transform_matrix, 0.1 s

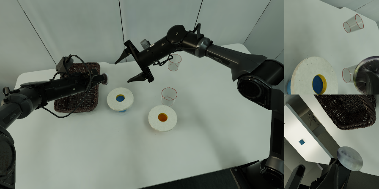R 423 67 255, 10 80 -59, -61 -41 -67, 75. L 416 164 241, 50 -72 -49, -20 -64 74, 12. Camera 1 96 711, 55 -13 -83, -22 -98 0
right matrix: 0.784 -0.613 0.100 0.423 -0.426 -0.413 0.805 0.067 -0.452 -0.673 -0.585 0.255; gripper: 0.075
left matrix: 0.841 -0.202 0.503 0.416 0.273 -0.643 -0.715 0.164 0.467 0.739 -0.485 0.241; gripper: 0.012

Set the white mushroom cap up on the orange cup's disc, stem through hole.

right matrix: 0.697 -0.715 0.054 0.415 -0.390 -0.315 0.865 0.069 -0.602 -0.624 -0.498 0.255; gripper: 0.076
left matrix: 0.832 -0.227 0.507 0.412 0.284 -0.610 -0.740 0.157 0.477 0.759 -0.443 0.252; gripper: 0.000
